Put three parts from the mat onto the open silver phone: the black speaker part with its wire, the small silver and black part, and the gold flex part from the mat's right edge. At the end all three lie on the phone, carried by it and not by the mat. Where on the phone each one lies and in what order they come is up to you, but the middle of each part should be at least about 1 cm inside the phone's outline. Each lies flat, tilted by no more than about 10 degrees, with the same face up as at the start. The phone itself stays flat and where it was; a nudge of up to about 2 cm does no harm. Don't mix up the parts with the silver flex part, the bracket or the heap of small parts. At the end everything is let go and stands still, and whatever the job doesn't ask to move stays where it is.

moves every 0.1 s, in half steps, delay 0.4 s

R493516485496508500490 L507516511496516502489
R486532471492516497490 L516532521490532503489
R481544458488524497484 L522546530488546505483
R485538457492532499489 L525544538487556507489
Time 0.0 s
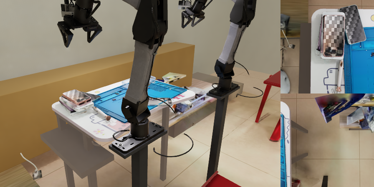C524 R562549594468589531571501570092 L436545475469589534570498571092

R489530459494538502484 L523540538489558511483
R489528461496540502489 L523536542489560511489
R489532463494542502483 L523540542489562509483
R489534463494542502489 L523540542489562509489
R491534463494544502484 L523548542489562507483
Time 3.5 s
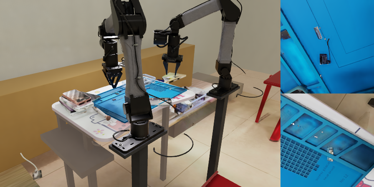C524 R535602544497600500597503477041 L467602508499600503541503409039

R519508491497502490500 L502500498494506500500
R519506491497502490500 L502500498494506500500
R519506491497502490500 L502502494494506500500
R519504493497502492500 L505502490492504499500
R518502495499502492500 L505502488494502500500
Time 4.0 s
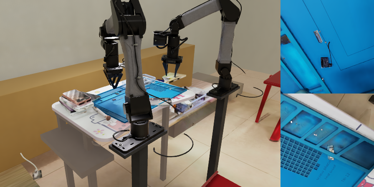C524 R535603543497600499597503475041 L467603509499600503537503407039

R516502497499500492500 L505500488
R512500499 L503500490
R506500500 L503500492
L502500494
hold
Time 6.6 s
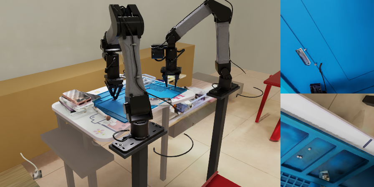C524 R536618542505600498597495476041 L468617507500600498535499406039

R492512501502500506500 L489518511504494502500
R492510501502500506500 L489516511504494502500
R492510501502500506500 L491516509504494502500
R492510501500500506500 L491514509504494500500
R492510501500500506500 L491512509502494500500
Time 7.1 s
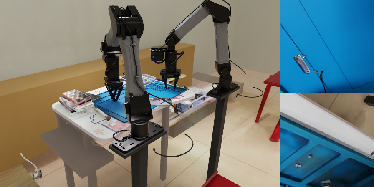C524 R535621542504600498597495476041 L468619508499600498535499406039

R492510501500500506500 L493506508
R492510499502498506500 L494502504
R492510499502498506500 L494502504
R492510501502498506500 L494502504
R492510501500500506500 L494502504
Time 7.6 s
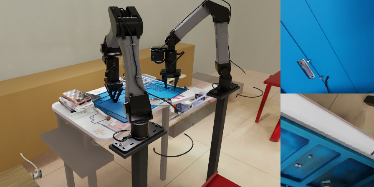C524 R535621542504600498597495476040 L467621509499600499536500407039

R492510501500500506500 L494502504
R492510501500500506500 L496502504
R492510499502498506500 L498502504
R492510499502498506500
R492510501502498506500
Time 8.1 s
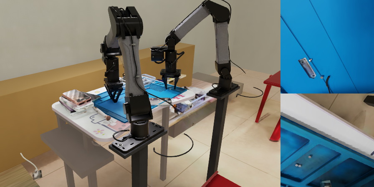C524 R535621542504600498597495476040 L467621509499600499538500407039

R492510501500500506500
R492510501500500506500
R492510501500500506500
R492510501502498506500 L500506502
R492510499502498506500 L500510502
R492510501502498506500 L500508502
R492510501500500506500 L502508500
R492510501500500506500 L502508500
R492510501500500506500 L502508500
R492510501502498506500 L502508500
R492510499502498506500 L502508500
R492510499502498506500 L502508500
R492510501500500506500 L502508500
R492510501500500506500 L502508500
R492510501500500506500 L502508500
R492510501502498506500 L502508500
R492510501502498506500 L502508500
R492510501502498506500 L502508500
R492506501502500506500 L502504500
R492504501500500506500 L502500500
R492504501500500506460 L502500500500502500462
R492504501500500506460 L502500500500502500462
R496502500500498504483 L500500504502502500484
R498502500500498502492 L500500504502502500485
R498502500500498502492 L500500502502502500485
R500502500500500502492 L500500502502502502485
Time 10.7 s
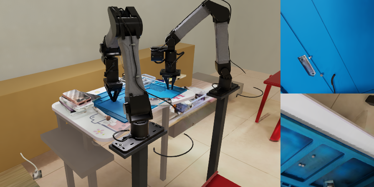C524 R534621542503600498597497476013 L467621508500600499538499408016

R500466500 L500464502
R500430500 L500428502
R500432500 L500430504
R496436500 L504438494
R498456500 L510456479
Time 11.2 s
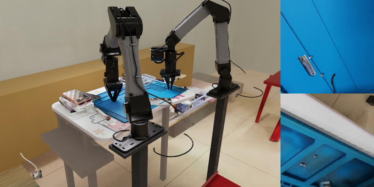C524 R534621542503600498597497477009 L467621508500600499538499408016

R502468500 L512462475494502498490
R498468500 L510462479
R496468500 L510460481
R496472502 L509462483
R498480502 L507468488
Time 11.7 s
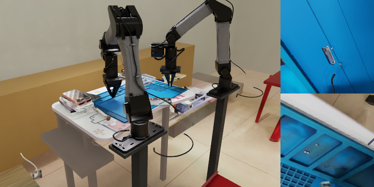C524 R534617542503600498597497477009 L465617512498600502538502408016

R502490500 L505484490
L505500492
L502506496
L502506498
L502506500
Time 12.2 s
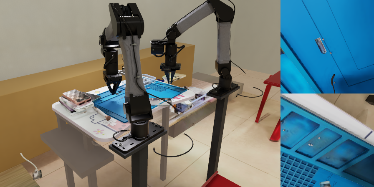C524 R534613542502600498597498477009 L466612510498600502538502408016

L500506502
L500506502
L500506502
L500506502
L500506500
L500506502
L500506500
L500504502
R488492473502494502492 L500504500
R478484446502486502492 L500504502
R478484442500484500492 L500504500
R483494436500484496492 L500504500
R491508433501488492492 L500504500
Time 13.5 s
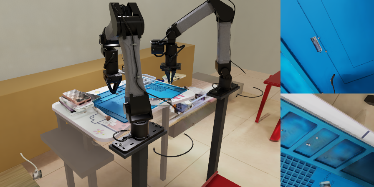C524 R534613542502600498597497477009 L467612509499600500537501407016

R495518435501488488492 L500504500
R494524427501486486492
R491524429503486486492
R491524433503488488492
R491524429503486488492
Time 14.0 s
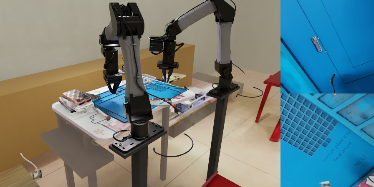C524 R528607529496600497599504489009 L467612509499600500537501407016

R491526429503486486492
R491526435505486486492
R493544435505484486492
R495560439505482486492
R501560458505486486492
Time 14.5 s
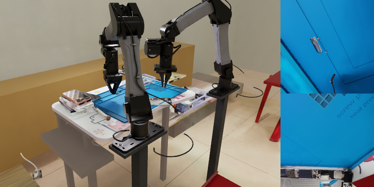C524 R523607513496600496600504500009 L467612509499600500537501407016

R504562478505492488492
R502558494504496494492
R500552498
R502554500502498494492
R510554503505498492518
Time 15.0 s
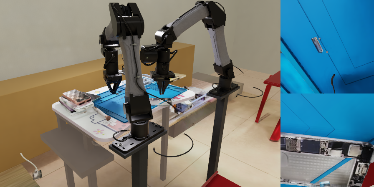C524 R520611501500600497599500510009 L466612509499600501537501407016

R514554505505498490518
R516550505505498490514
R514546505505498490500
R516516505505498490500
R516486505505498488500
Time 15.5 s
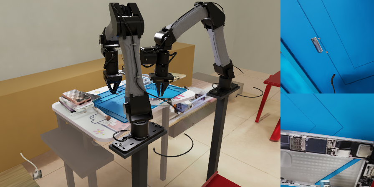C524 R519613500498600496599502511019 L466612509499600500537501407016

R524462526505498490500
R531442542505498492500
R536444551505498492500
R541444567
R548454580502496496500
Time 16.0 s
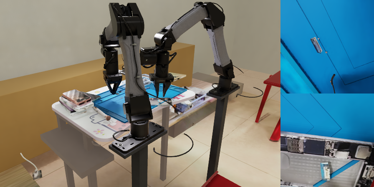C524 R519613500499600497599501511026 L466612509499600500537501407016

R556470587502494494500
R561476591505494492500 L525496494
R560478587503492492500 L551494488500498500490
R558478583503490492500 L567488485
R558478583503490492500 L579476490506492502490
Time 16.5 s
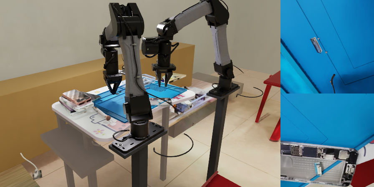C524 R522603509499600497600501509026 L466612509499600500537501407016

R558478581503490492500 L577464494512488503490
R560480579503490492500 L573464494512486503490
R562480579503490492500 L575470492512484503490
R562480579501488492500 L577476492510484501490
R560480577501488492500 L575476492510484501490
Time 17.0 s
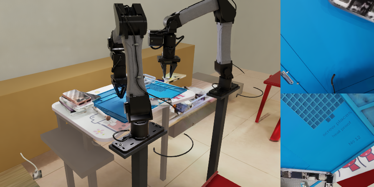C524 R529598526499600497600501507026 L477615505500600495535495406016

R550488550501488492500 L550474500512486501490
R539496521501488492500 L542484501512484501490
R530502502501488492500 L536494501512486501490
R524504500501490492500 L540498501510488501490
R524504500501492492500 L536496505512488499490
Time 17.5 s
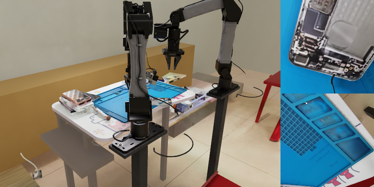C524 R536594543499600498600502506026 L493614501499600495536496407016

R522504500500494494500 L529492510514488499490
R520502500500496494500 L517488511512490499490
R512500501 L513488513512492499490
R506498500 L507490515512492499490
L507496513512494499490
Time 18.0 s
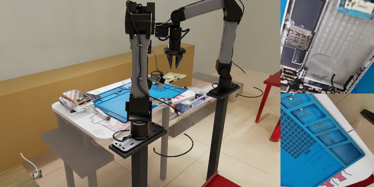C524 R539593544500600498600500510026 L500617499498600494539496408016

L507498511510494499490
L507500513510494499490
L507498513510494499490
L507498513508496499490
L505498510508496499490
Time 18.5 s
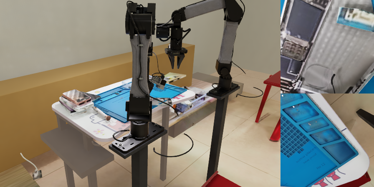C524 R541593544503600498599498512026 L501619499498600496541497409016

L505498510508496499490
L505498510508496499490
L505498510508496499490
L505498510508496499490
L505498510508496499490
L505498510508496499490
L505498510508496499490
L505498510508496499490
L505498510508496499490
L505498510508496499490
L505498510508496499490
L505498510508496499519
L505498510508496499519
L505498510508496499516
L505498512508496499500
L505498512508496499500
L505498512508496499500
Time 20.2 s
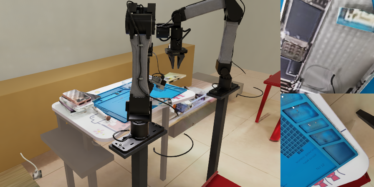C524 R541593544503600498599498512026 L501619499498600496541497409017

L505468512508496499500
L505438512506496498500
L494410526508494499500
L481384539508492499500
L462404549506492500500
L446434546500492500500
L445466536494496500500
L445488538488498499500
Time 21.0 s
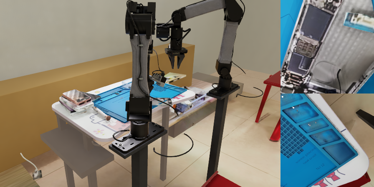C524 R541593544503600498599498512026 L501614502498600499541500409033

L444492544490500499500
L446488546492502499500
L446484548494502500500
L446484546494502500500
L451486542494500500500
